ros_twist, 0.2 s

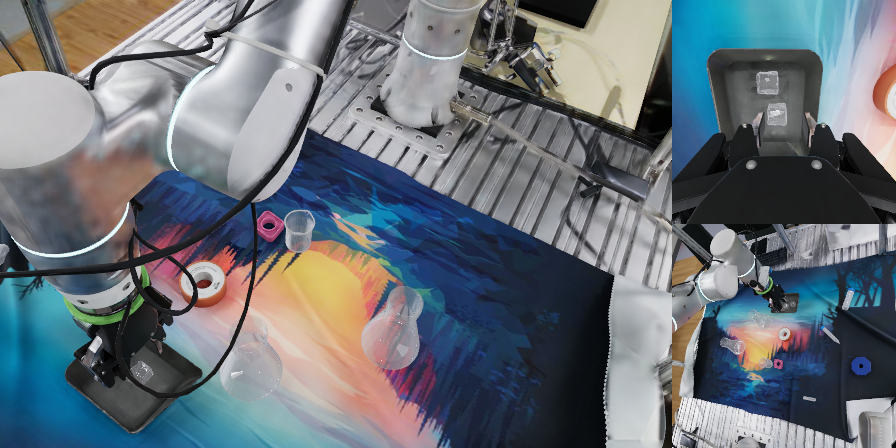R 734 -82 46, -2 0 -100, -100 6 2, 45. Camera 909 243 782, -56 -24 -79, -50 86 9

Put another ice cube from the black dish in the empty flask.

twist: {linear: {x: 0.005, y: 0.004, z: 0.018}, angular: {x: 0.00, y: -0.02, z: 0.00}}
gripper: {position: 0.044}
